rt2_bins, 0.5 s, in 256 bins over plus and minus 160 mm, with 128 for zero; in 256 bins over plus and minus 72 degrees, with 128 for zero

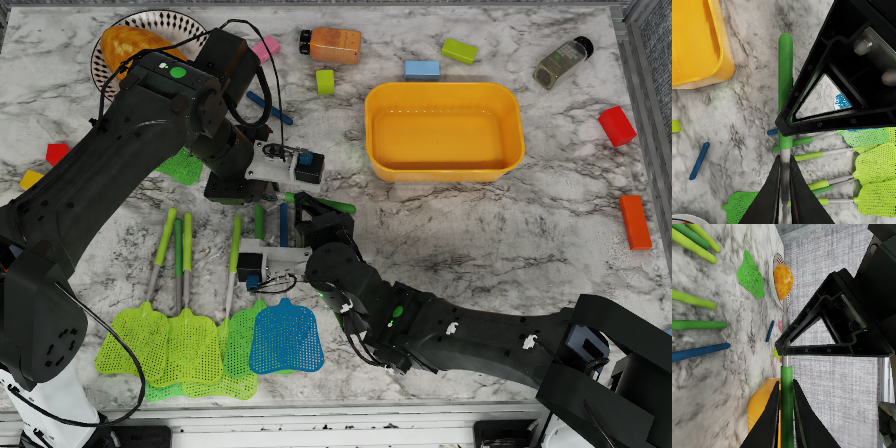R 306 25 144, 87 39 -29, 33 -4 94, 12. L 325 68 143, -8 -40 -91, -97 23 -2, 8. Camera 6 -4 850, 36 -2 -93, -2 -100 2

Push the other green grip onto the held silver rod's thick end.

0 125 131 129 127 129 129 237 123 121 126 132 130 129 255
